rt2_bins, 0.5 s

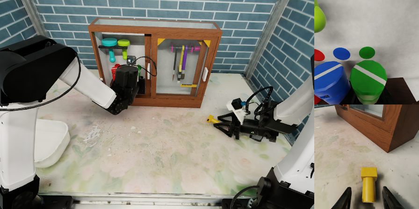R 328 -281 22, 50 78 -36, 83 -55 -3, 46. L 476 70 126, 97 -9 -23, -8 -100 3, 34. Camera -118 -12 522, 74 -2 -68, 1 -100 3

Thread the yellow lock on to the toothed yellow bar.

0 128 128 128 128 127 129 142 128 128 124 128 129 129 255
